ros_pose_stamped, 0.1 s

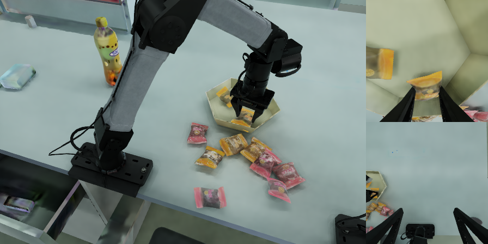R 271 -353 307, 45 1 -89, 2 -100 0, 95. L 257 17 29, -1 1 -100, -22 -98 -1, 43. Camera -279 25 551, 64 22 -73, 32 -95 -1
right_pose: {position: {x: 0.2705, y: -0.3529, z: 0.3069}, orientation: {x: -0.973, y: -0.008, z: -0.232, w: 0.001}}
right_gripper: {position: 0.0946}
left_pose: {position: {x: 0.2570, y: 0.0170, z: 0.0289}, orientation: {x: -0.994, y: 0.109, z: 0.006, w: 0.004}}
left_gripper: {position: 0.0434}

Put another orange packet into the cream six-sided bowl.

right_pose: {position: {x: 0.2705, y: -0.3528, z: 0.3070}, orientation: {x: -0.973, y: -0.008, z: -0.232, w: 0.001}}
left_pose: {position: {x: 0.2570, y: 0.0170, z: 0.0314}, orientation: {x: -0.994, y: 0.109, z: 0.006, w: 0.004}}
left_gripper: {position: 0.0444}
